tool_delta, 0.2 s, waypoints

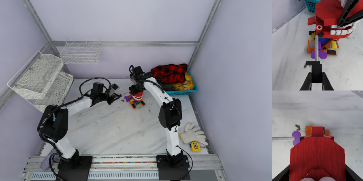R 8 705 551, -20 92 34, 85 -1 53, 80. L -137 738 520, 70 58 42, 53 -2 -85, 17. Camera 883, 0 79 62, 100 -1 0

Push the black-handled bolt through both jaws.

R499500502500499500458 L499500501500500500483
